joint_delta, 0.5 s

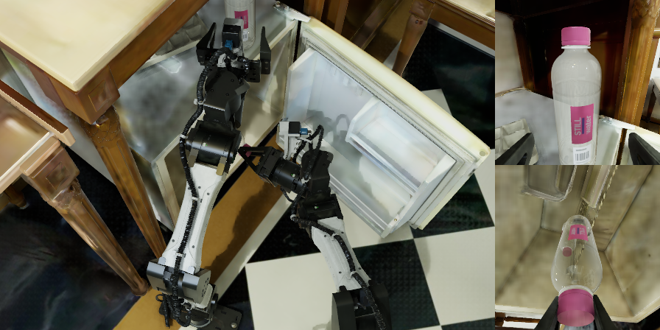R joints 30 86 60 19 -47 68, 315 159 305, 22 97 -8, 27 -14 -95, 29. L joints 2 83 106 -14 -10 1, 429 212 561, 97 21 14, 21 -98 1, 90. Camera -199 -26 1325, 43 15 -89, 33 -94 0

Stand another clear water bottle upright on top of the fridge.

R432367583250438533471 L505422423479555547501
